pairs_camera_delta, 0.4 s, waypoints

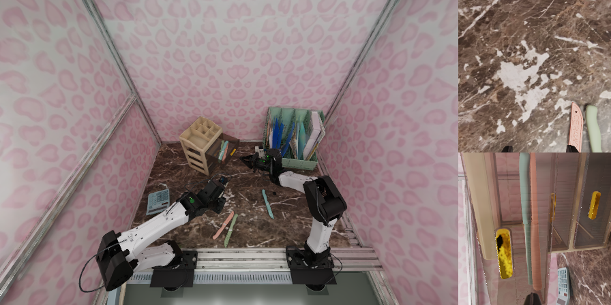R 71 33 885, -87 -24 44, 17 69 71, 0. L -47 225 775, 29 17 94, 85 40 -33, 38. Camera 898, -2 -63 -77

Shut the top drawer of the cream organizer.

R: position x=+1 y=+2 z=+2 rotation rx=-0.4 ry=+0.6 rz=+0.1 | L: position x=+0 y=+53 z=-5 rotation rx=-0.2 ry=+2.0 rz=+1.5 grip=+1
